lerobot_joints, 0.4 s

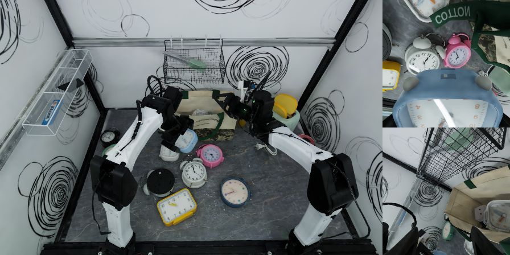R joints 18 102 79 16 -29 54, 486 -48 316, 66 75 -11, 35 -43 -83, 68. L joints -24 109 112 -77 17 -80, 360 93 227, 14 -37 -92, 78 -53 33, 90. Camera -126 74 886, 64 -1 -77, -1 -100 0
{"right_j1.pos": 18.2, "right_j2.pos": 102.2, "right_j3.pos": 79.1, "right_j4.pos": 15.5, "right_j5.pos": -29.4, "right_j6.pos": 53.6, "right_grip.pos": 73, "left_j1.pos": -23.6, "left_j2.pos": 109.1, "left_j3.pos": 112.0, "left_j4.pos": -76.6, "left_j5.pos": 16.7, "left_j6.pos": -79.5, "left_grip.pos": 96}

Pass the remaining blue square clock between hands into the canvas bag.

{"right_j1.pos": 40.5, "right_j2.pos": 79.9, "right_j3.pos": 45.7, "right_j4.pos": 27.9, "right_j5.pos": 8.7, "right_j6.pos": 67.4, "right_grip.pos": 73, "left_j1.pos": -23.4, "left_j2.pos": 109.4, "left_j3.pos": 112.4, "left_j4.pos": -76.9, "left_j5.pos": 16.9, "left_j6.pos": -79.5, "left_grip.pos": 80}
